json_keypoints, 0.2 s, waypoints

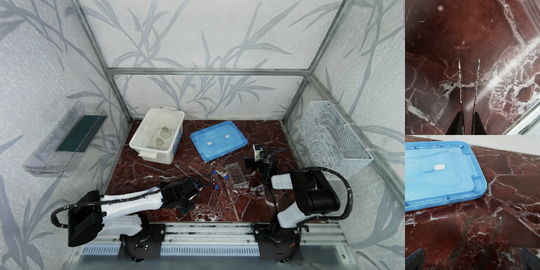R 381 -260 64, 86 16 -48, 21 -98 5, 95. L 119 105 52, 20 -22 -95, -73 -68 0, 11. Camera -144 33 884, 64 0 -77, 0 -100 0
{"right": {"points": [277.3, -278.5, 121.7, 368.6, -203.4, 60.7, 392.5, -315.9, 66.5]}, "left": {"points": [94.1, 131.3, 167.0, 107.2, 94.8, 52.4, 129.9, 115.8, 52.5]}}

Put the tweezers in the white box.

{"right": {"points": [277.3, -278.5, 121.8, 368.7, -203.4, 60.9, 392.5, -315.9, 66.7]}, "left": {"points": [131.2, 142.3, 223.8, 149.7, 110.1, 109.2, 163.7, 124.3, 109.2]}}
